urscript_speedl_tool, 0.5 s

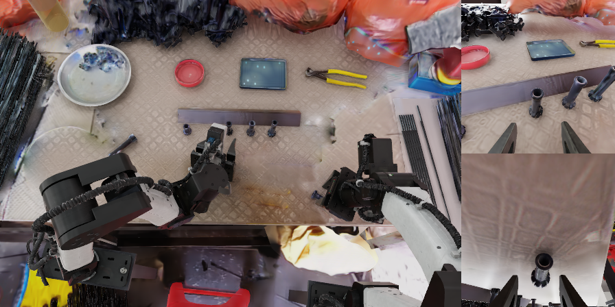R 231 824 193, -34 93 17, -43 1 -90, 41. L -5 808 324, 31 32 89, 95 -6 -31, 45. Camera 853, 1 94 34, 100 -1 0

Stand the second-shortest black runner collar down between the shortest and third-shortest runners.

speedl(in_tool([-0.001, 0.001, 0.000, 0.00, 0.00, 0.00]), a=5) # right
rq_move(154) # right
speedl(in_tool([0.020, -0.071, -0.056, 0.31, -0.23, -0.61]), a=5) # left
rq_move(121) # left
